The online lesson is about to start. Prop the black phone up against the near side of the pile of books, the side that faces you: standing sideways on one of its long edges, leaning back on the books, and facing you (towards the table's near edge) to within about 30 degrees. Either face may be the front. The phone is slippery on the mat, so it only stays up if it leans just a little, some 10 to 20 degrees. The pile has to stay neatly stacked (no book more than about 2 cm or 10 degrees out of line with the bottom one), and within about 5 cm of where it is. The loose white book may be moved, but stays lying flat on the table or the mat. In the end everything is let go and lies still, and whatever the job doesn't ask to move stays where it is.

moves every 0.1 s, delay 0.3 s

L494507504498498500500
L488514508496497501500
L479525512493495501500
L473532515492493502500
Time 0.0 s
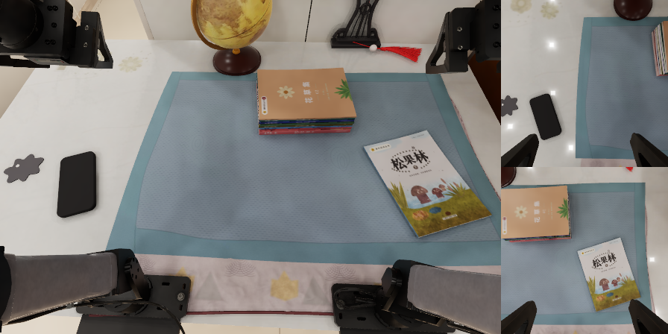C559 R570564328502587548600500496092 L434564335501588548600502494092

L474529515493494502500
L474529514494495503500
L472529512494495503500
L469533511493494503500
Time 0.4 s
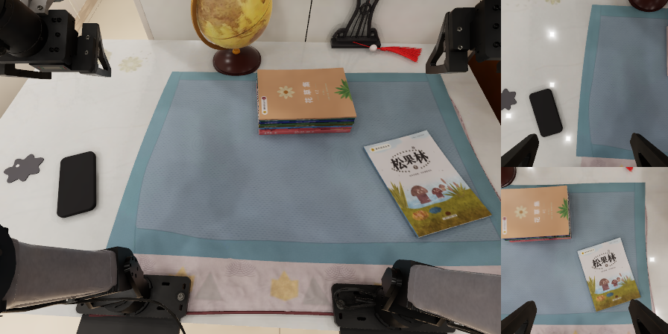C559 R570564328502587548600500496092 L429572338500591540600501500092

L467536509492494503500
L467537507492494503500
L467537504492494502500
L468536501492495502500
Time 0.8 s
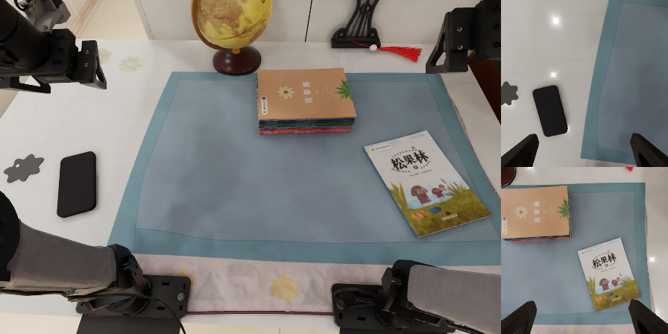C559 R570564328502587548600500496092 L421581341496594533600501507092

L469537499491495502500
L470538497491495502500
L471539494491495501500
L471540490490495501500
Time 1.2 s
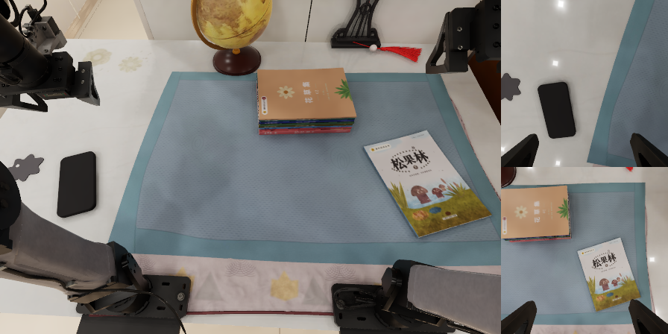C559 R570564328502587548600500496092 L412593341494597523599502514092

L472540488490495500500
L474541486490495500500
L477539485490496499500
L481535485490497499500
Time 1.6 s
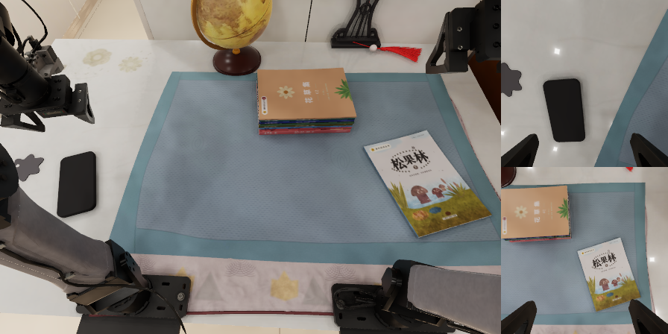C559 R570564328502587548600500496092 L403605339494599514598503521092

L484529487492498499500
L489525488492499499500
L493522489493499498500
L496520490493500498500
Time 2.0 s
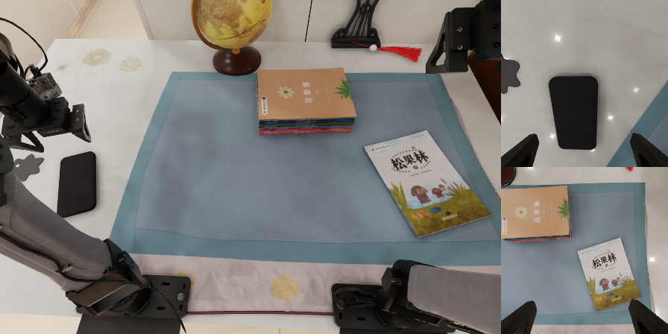C559 R570564328502587548600500496092 L397616336495600505596504526092

L498518489493500498500
L498516489493500498500
L498515489493500498500
L498515489493500498500
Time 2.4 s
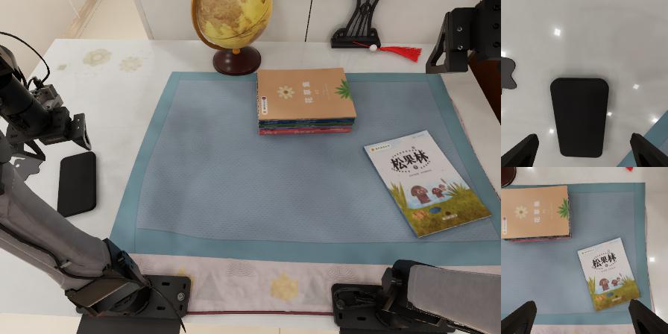C559 R570564328502587548600500496092 L394621335496600501596504528092

L499515488493500498500
L499512488494500498500
L500510489494500498500
L500507490495501498500
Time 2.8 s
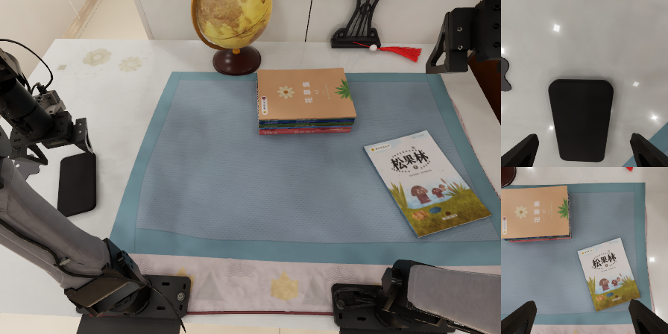C559 R570564328502587548600500496092 L394624334497600498596503528092

L501507490495501498500
L501506491495501499500
L501506491495500499500
L501505491496500498500
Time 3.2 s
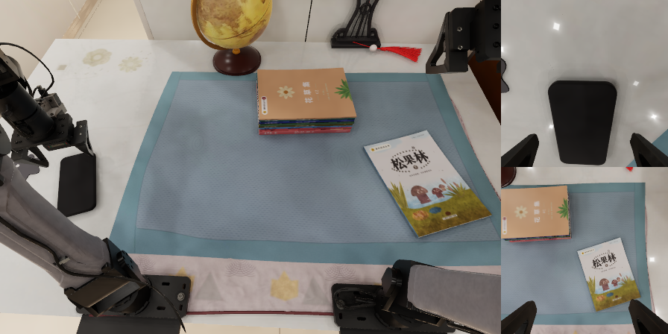C559 R570564328502587548600500496092 L393626334497600497596503529092

L502504492496500498500
L502502494497500499500
L503501495
L504500496
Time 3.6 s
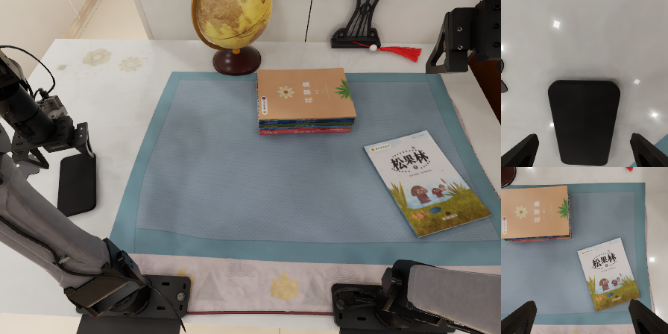C559 R570564328502587548600500496092 L393627333498600496596504528092

L504499497
L503499498
L502499499
hold
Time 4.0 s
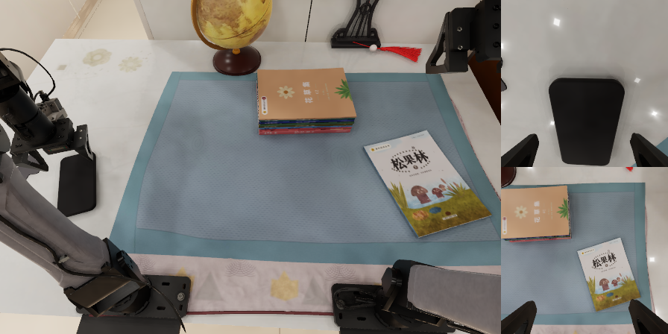C559 R570564328502587548600500496092 L393627332498600494596504528092

hold
hold
hold
L500505497499500499500
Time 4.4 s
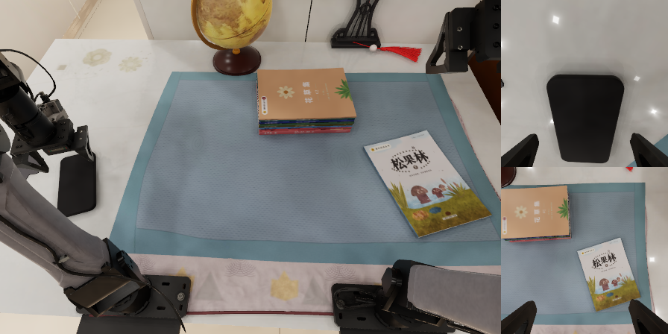C559 R570564328502587548600500496092 L393627331499600493596503528092

L501511493497501497500
L501511494497501497500
L501514494496501497500
L500514495496500497500
L500511495497500497500
L500511496497500497500
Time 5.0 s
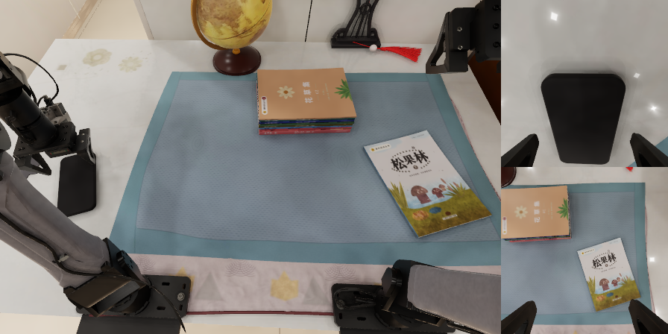C559 R570564328502587548600500496092 L394629330500600491596502527092

L499509496497500498500
L499509497497499498500
L499510497497499498500
L499509497498499498500
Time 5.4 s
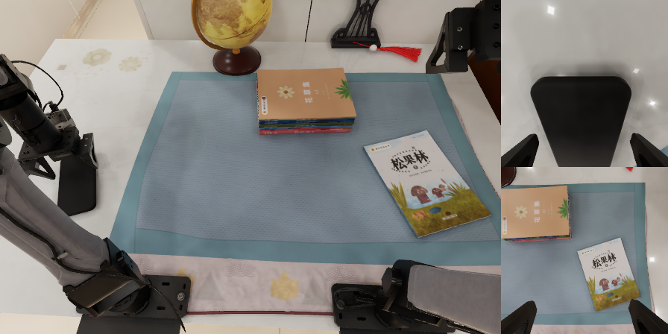C559 R570564328502587548600500496092 L394633329503599487596501527092

L498508498498499498500
L498506498
L498504499
L497501500
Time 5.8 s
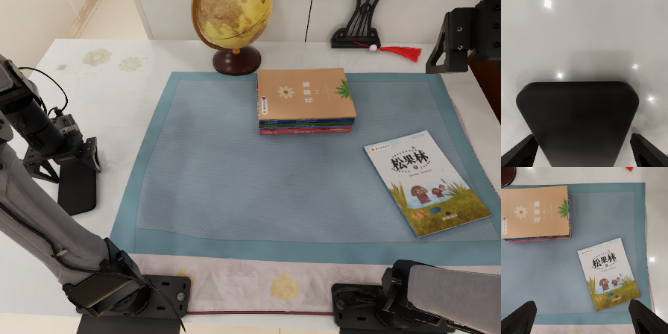C559 R570564328502587548600500496092 L395636328505599484596500527092

L497501500
L497501500
L497501500
L498501500
L498501501
hold
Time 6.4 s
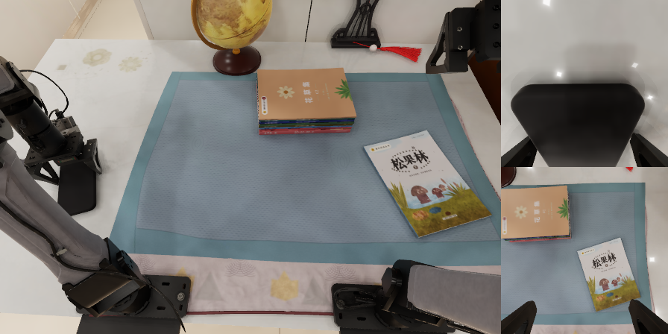C559 R570564328502587548600500496092 L395637328506598483596499527092

hold
hold
hold
hold
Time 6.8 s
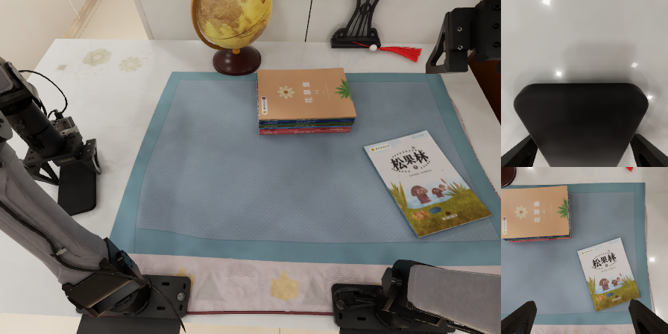C559 R570564328502587548600500496092 L395636328506598483596499528092

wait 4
R497501503499498501460 L500501501500500500460
R494502505499496501460 L500501501500500500460
R489505510498492502469 L500501501500500500460
R483505513498488503489 L501501501500500500460
R477505516498484504494 L500492501503500502460
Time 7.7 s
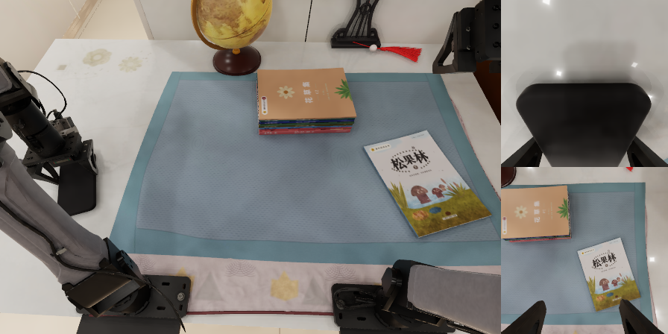C559 R571564328502588548600500496064 L394636328506598482596499528080

R473504518498482505500 L500483501506500504490
R470503519499480506500 L503470506511499507490
R468504518498479506500 L506456511517497510490
R467505516498479507500 L512449521523494511490
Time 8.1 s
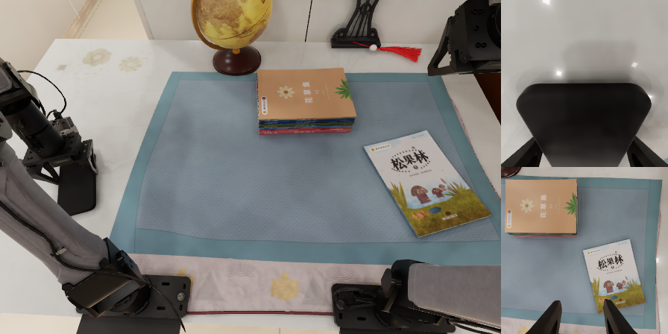C559 R567568332495590544600503505043 L394636328506598482596499528080

R467504514498479507500 L518446530527491510490
R474502508499484506500 L520459529523493507490
R474501506499485506500 L525466530523492504490
R472502506498484506500 L528469532524490502490
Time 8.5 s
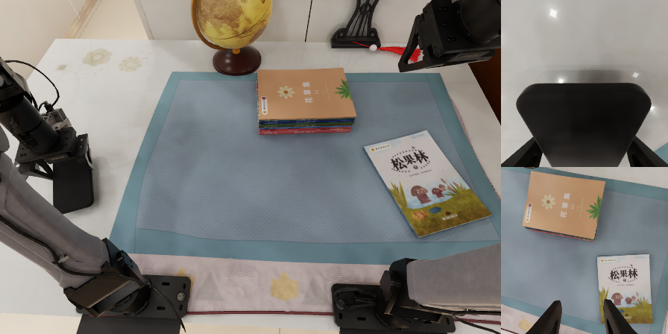C559 R559571338483591539597509523043 L395629329499600493595503530080

R473502506498485506500 L527469530523490502490
R473504505497485506500 L530465535525490501490
R473505503497485506500 L532465537527490500490
R473503502497485506500 L533467536527490499490
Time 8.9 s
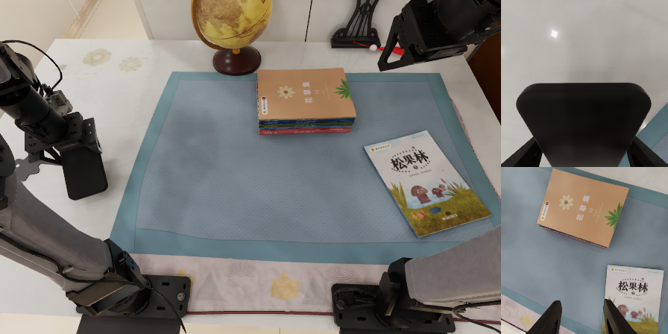C559 R552573342474590535593513535043 L402624335497600507593501536080

R471504501497485507500 L537467535527491497490
R471504501497485507500 L538466536528491495490
R471504500497485507500 L540465537529491494490
R471504500497485507500 L543464535529492492490
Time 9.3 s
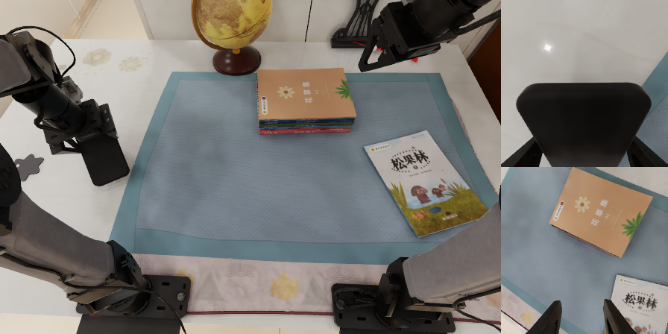C559 R546575345467590529587517546043 L412621342496598522591494541080

R471504500496485508500 L545463534529492490490
R470504500496485508500 L546462534529492489490
R477501498497488507500 L534464530525494491490
R476502495496488507500 L535463527525494490490
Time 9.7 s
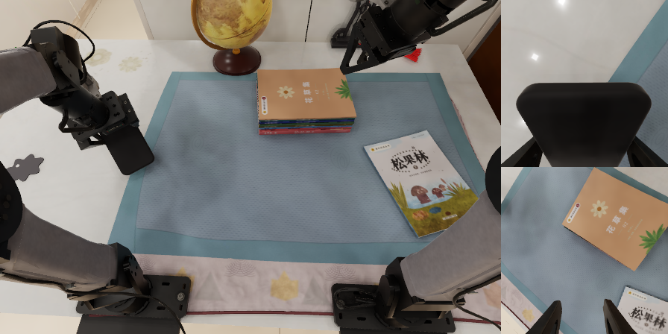C559 R539578347460589523580521556043 L424619348499594535588484545080

R475502494496488507500 L539462526526495488490
R471504495495486508500 L548461524527496486490
R476504494495489507500 L539460523525497488490
R476504493495489507500 L539458522525496486490
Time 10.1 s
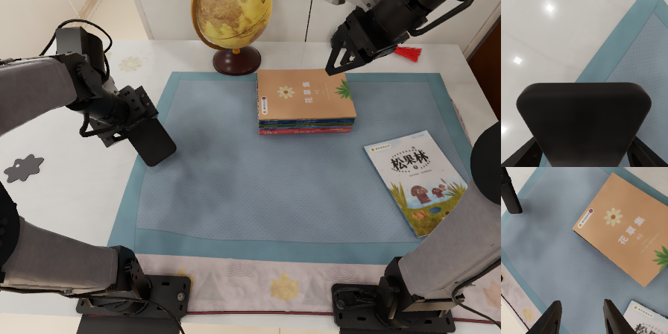C559 R533580349455587518573525564043 L434618351504589545584472547080

R475503492495488507500 L542458521525496484490
R471505493495486508500 L551458518525497482490
R476504493495489507500 L541458518523498484490
R475505491494489507500 L541456516523498482490
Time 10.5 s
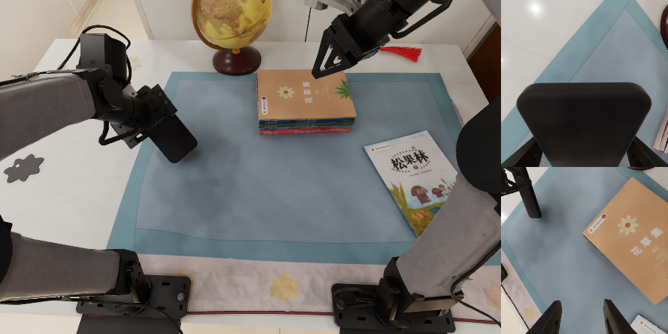C559 R528582350450586512566528570043 L445618353511585552580461546080

R474504491495488508500 L544454514523498480490
R469505491494487509500 L553454510523499478490
R475504490494489508500 L542454511522499481490
R475504490494489508500 L541453509521499480490
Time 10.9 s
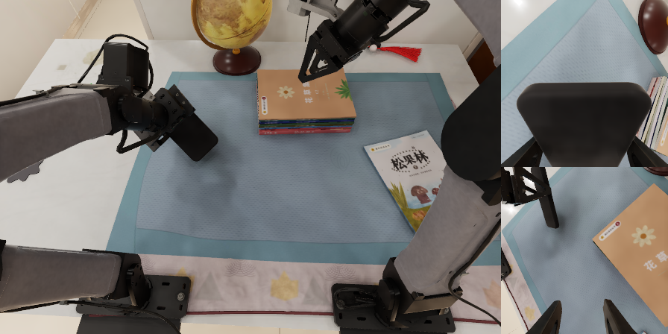C559 R522585350446584506558532575043 L457618352519580557574450545080

R475504489495489508500 L540452507521499479490
R473504489494489508500 L544451505521500478490
R474505489494490508500 L540452505520500479490
R479504490495492507500 L534451507519499480490
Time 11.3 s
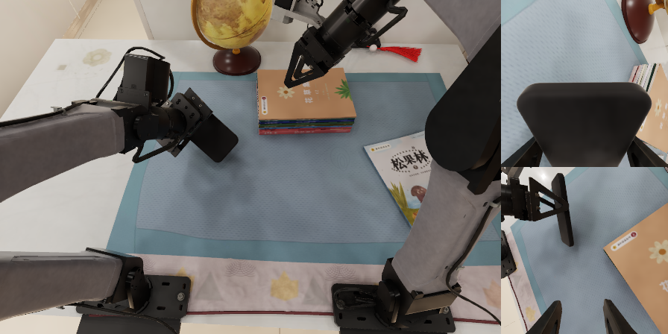C559 R515588350442581499549536579043 L468618350528574561567440543080

R483503490496494506500 L529450507519499481490
R485503491496495505500 L527451507518500482490
R486505491496496505500 L524451507518500483490
R487507491495496504500 L523452508518500484490
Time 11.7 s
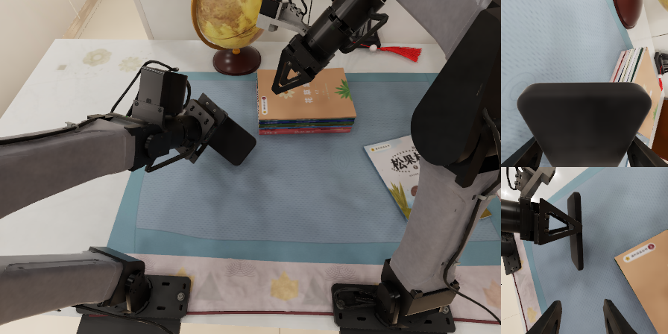C559 R509590349439579493542539582043 L477618347536570562561432541080

R488508491495496504500 L522452507518500485490
R488507492495496504500 L521452507517500485490
R488508491495497504500 L520452507517500485490
R489508492495497504500 L518452508517500486490
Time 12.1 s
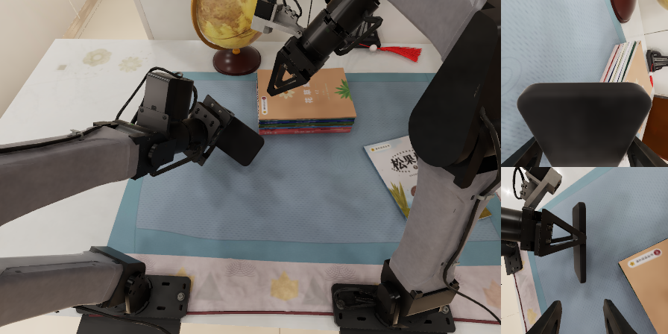C559 R507591349438578492539539583043 L481617346540567563556428541080

R491507492495497504500 L516453508517500487490
R492504493495498504500 L514453509517500488490
R493504492495498503500 L513453510517500489490
R493504492495498503500 L513454510517501489490
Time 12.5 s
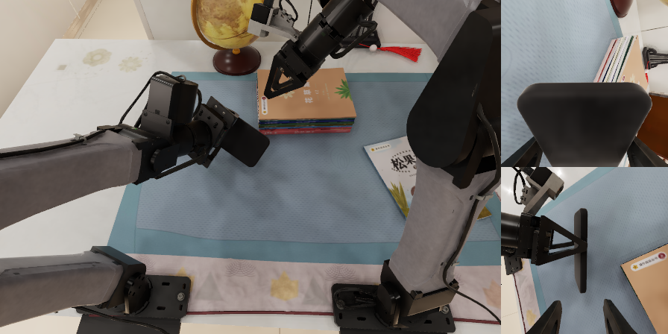C559 R506592348438578491538540584043 L483617345542565563553426541080

R494504492495498503500 L512454510517501489490
R494503493495498503500 L511457510516500490490
R496503494496498502500 L509465510514500492490
R498502495497499501500 L507476508510500494490
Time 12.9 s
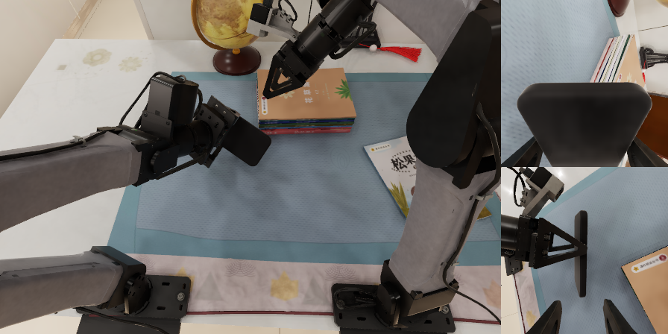C559 R505592348437577491537540584043 L484615345544563564551424539080

R500500495 L503486506506500497490
R501499496 L501492504504500498490
R502499496 L500495503
R502499497 L499497502
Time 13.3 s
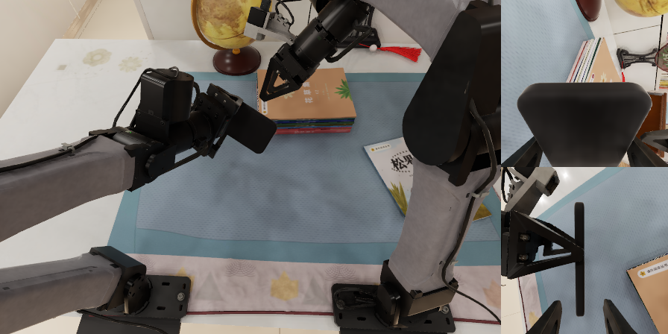C559 R504593348435575488535543583043 L487607347548553570546417531080

R501499498
R501499499
hold
hold
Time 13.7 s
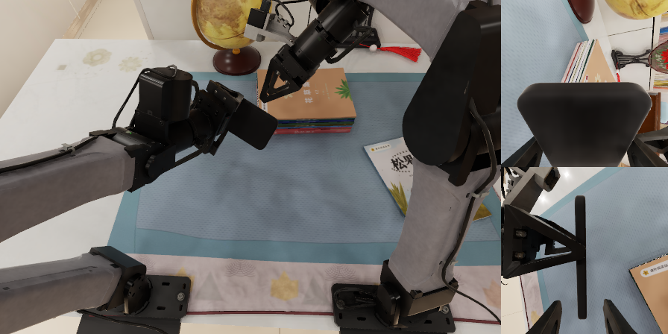C559 R504593347435575487535544583043 L487606347549550572545415528080

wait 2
R496504498501499499500
R492509497
R489513496
R488511501504499500500
R490506506506500501500
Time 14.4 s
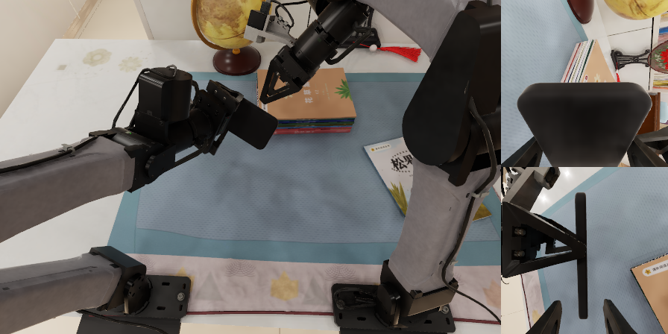C559 R504594346436575485535546582043 L487605347549550572545415528080

R492501509508501501500
R493500509507502501500
R493500508507502501500
R493499508507502501500
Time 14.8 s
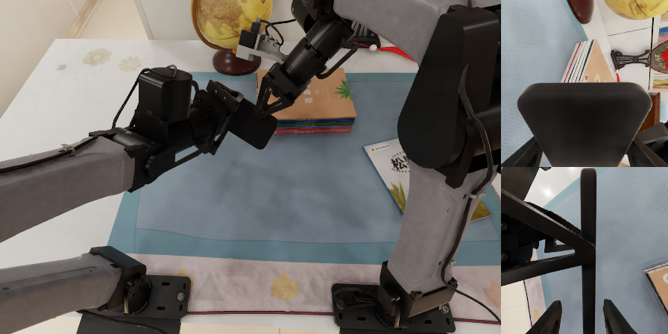C559 R501600342437575480532548581043 L487605347549550572545415528080

R493498507507502501500
R494495508507502501500
R496492509507502501500
R497489509507502501500
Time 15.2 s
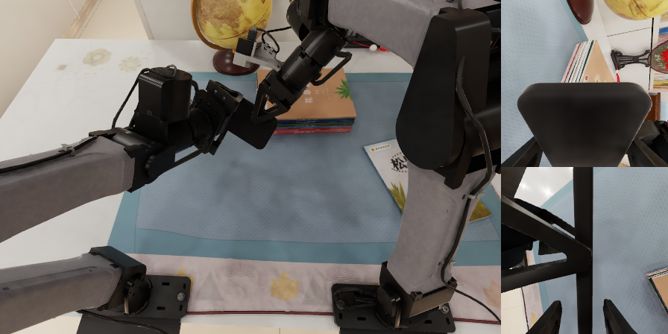C559 R499603342437575480532548581043 L487605347549550572545415528080

R498489509507502501500
R498489509507502501500
R498489509507502501500
R499490507506502501500
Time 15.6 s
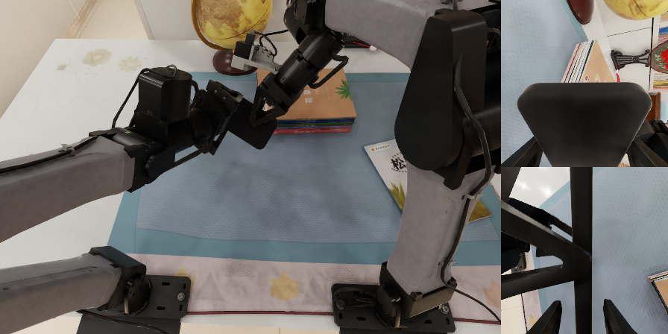C559 R498604342437575480532548581043 L487605347549550572545415528080

R500491505505501500500
R500496503503501500500
hold
R501502501
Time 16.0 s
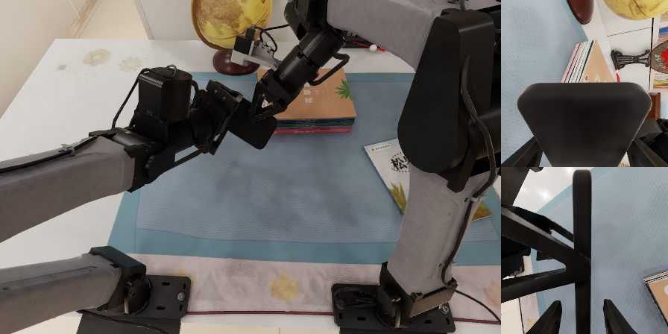C559 R498602343436575484533545583043 L487605347549550572545415528080

R501502500
R501502499
hold
hold
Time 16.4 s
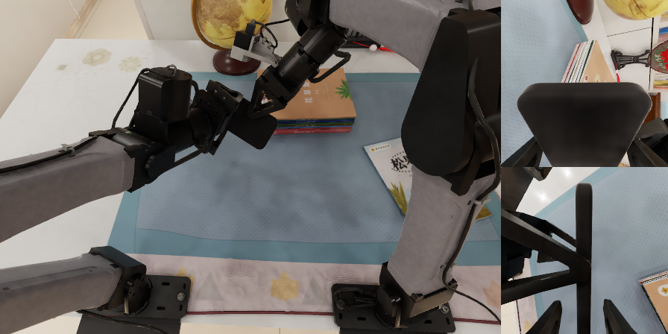C559 R498601344436575487533543584043 L487605347549550572545415528080

R500501499500500499460
R500501499500500500460
R500500500500500500481
R500500500500499500489
